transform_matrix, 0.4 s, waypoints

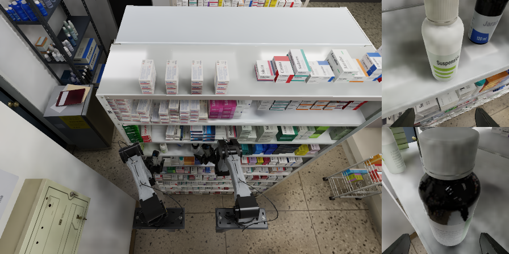R 428 -13 34, 57 75 -34, 79 -62 -3, 74. L 370 239 42, 80 -31 -51, -37 -93 -1, 65. Camera -89 45 1226, 51 0 -86, 0 -100 1
right matrix: 0.229 0.786 0.574 0.428 0.252 -0.617 0.745 -0.013 0.940 -0.027 -0.339 0.034; gripper: 0.074
left matrix: 0.474 -0.367 0.801 0.370 -0.198 -0.930 -0.309 0.239 0.858 -0.012 -0.513 0.042; gripper: 0.065

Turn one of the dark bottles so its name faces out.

right matrix: 0.201 0.782 0.590 0.448 0.240 -0.623 0.744 0.011 0.950 -0.008 -0.312 0.033
left matrix: 0.510 -0.330 0.795 0.366 -0.176 -0.944 -0.279 0.238 0.842 0.002 -0.540 0.039; gripper: 0.064
